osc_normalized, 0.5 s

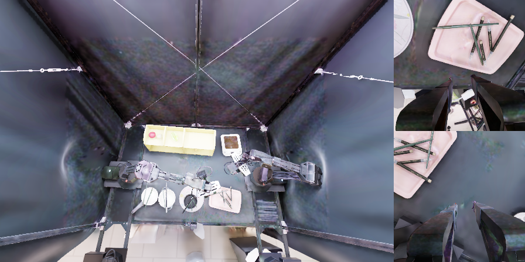R 11 -242 217, -18 31 -93, 86 51 0, 16. L -129 -108 169, -8 -30 -95, 37 -89 26, 20. Camera -216 3 1248, 44 -1 -90, 2 -100 2

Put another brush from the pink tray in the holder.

[0.000, 0.000, 0.000, 0.000, 0.000, 0.000, 0.45, 0.059, -0.237, -0.276, -0.112, -0.078, 0.333, 0.33]
